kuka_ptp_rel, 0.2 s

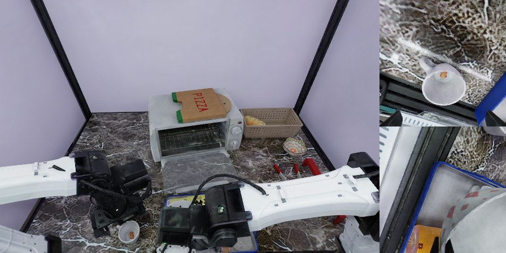R joints 92 112 96 -62 14 -28, 39 22 122, 23 21 -95, 87 40 30, 4. L joints -64 76 56 -69 0 -91, 94 213 101, 0 -1 -100, 46 -89 1, 85. Camera -159 22 684, 75 0 -66, -2 -100 -2

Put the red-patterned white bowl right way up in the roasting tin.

R: PTP_REL {A1 0.03, A2 -0.26, A3 -0.54, A4 0.46, A5 0.11, A6 0.11}
R: GRIP(0.0)
L: GRIP(85.7)
